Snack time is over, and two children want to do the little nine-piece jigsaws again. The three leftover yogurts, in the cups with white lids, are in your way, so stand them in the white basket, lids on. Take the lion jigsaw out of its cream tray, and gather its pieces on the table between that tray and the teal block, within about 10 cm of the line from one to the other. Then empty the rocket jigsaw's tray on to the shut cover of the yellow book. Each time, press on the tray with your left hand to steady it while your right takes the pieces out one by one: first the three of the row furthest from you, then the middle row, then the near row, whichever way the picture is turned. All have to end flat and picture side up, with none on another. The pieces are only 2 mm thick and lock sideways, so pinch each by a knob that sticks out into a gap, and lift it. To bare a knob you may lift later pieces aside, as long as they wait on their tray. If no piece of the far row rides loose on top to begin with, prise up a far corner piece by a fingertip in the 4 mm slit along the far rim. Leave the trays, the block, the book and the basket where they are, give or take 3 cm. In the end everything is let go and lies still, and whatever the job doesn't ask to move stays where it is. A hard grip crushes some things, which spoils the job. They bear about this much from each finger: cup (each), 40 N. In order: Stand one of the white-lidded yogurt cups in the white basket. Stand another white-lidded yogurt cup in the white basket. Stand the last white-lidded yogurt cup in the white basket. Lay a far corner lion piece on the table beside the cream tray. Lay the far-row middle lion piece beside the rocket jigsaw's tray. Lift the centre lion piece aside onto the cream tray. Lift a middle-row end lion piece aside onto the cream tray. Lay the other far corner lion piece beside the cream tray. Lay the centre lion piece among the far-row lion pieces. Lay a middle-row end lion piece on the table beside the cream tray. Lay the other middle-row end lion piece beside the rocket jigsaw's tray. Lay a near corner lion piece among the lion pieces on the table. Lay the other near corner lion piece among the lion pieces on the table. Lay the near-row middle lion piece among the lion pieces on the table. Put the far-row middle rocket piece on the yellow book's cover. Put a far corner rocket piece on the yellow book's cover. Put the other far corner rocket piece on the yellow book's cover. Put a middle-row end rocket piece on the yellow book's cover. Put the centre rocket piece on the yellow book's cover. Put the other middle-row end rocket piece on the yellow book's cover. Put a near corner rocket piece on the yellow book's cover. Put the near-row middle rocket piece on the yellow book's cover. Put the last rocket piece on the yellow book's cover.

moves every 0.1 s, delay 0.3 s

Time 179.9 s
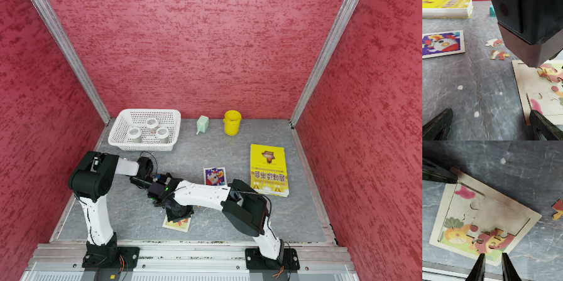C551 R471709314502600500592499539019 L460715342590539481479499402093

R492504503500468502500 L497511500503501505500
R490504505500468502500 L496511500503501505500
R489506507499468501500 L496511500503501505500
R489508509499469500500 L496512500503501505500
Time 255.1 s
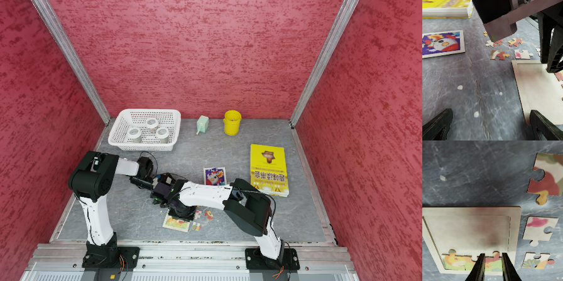C551 R472713316497600500598503482019 L460715342590539480479499402093

R501505498499499499500 L496511500504501505500
R502509496499498497500 L496511500504501505500
R503512495498498497500 L496511500504501505500
R503511496498499497500 L496511500504501505500
R503507498 L496511500504501505500
R503505499 L496511500504501505500
R503505499 L496511500504501505500
R503505499 L496511500504501505500
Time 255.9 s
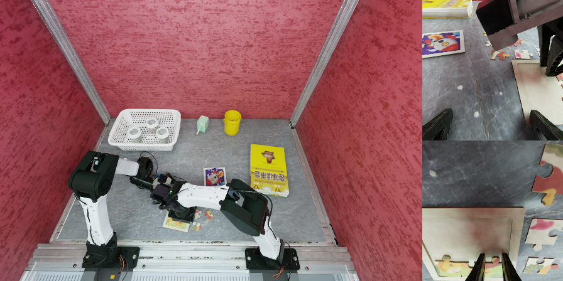C551 R472715315500600499599500483019 L460715342590539480479499402093

R503505499 L497511500504501505500
R503505499 L497511500504501505500
R503505499499499498495 L496511500504501505500
R503505498499499498495 L496511500504501505500
R503504498499499498492 L496511500504501505500
R504504498499500498493 L496511500504501505500
R506504498499500497495 L496511500504501505500
R505503498499500498495 L496511500504501505500
